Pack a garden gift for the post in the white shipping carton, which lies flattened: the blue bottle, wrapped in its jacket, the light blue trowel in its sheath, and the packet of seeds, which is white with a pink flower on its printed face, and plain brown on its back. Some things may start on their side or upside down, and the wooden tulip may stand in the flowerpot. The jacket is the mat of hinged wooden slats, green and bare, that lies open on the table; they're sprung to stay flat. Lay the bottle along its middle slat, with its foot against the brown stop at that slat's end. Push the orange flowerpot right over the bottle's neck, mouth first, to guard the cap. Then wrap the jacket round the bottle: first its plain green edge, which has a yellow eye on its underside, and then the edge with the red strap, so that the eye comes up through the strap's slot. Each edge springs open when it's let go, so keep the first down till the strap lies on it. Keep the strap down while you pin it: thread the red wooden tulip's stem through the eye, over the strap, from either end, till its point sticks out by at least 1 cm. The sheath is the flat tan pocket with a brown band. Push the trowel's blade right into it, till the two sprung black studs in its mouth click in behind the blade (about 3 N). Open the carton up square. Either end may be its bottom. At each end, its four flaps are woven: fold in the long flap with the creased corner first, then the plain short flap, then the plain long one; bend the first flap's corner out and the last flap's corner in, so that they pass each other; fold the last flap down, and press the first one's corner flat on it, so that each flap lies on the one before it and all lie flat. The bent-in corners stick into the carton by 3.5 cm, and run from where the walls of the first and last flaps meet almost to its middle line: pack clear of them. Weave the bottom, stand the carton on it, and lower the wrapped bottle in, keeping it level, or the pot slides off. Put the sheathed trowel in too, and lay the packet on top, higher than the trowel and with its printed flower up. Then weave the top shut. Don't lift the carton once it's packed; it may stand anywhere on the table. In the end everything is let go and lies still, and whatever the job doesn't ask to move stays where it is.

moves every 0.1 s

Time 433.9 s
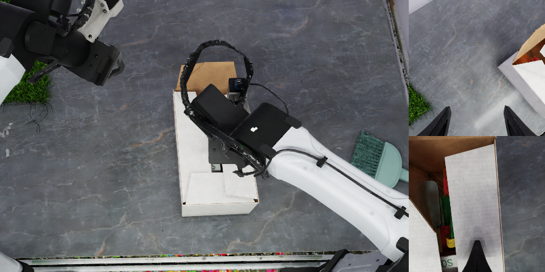C569 R525680319504594535600495500000 L465655349533587537582493444066

R488507504500499504500
R490501503499499505500
R491501502499499505500
R492501502499499504500
R492501502499499504500
R492501502499499504500
R492501502499499504500
R492501502499499504500
R492501502499499504500
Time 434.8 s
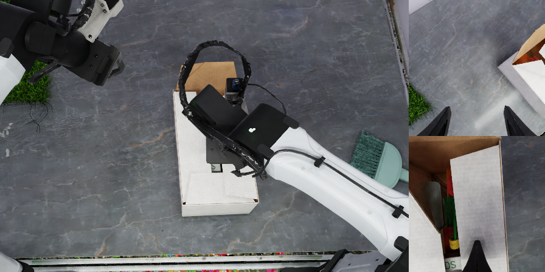C569 R524680319503593535600496501000 L465655349533587537582493444066

R493501502499499504500
R493501502499499503500
R496501501
R498501501
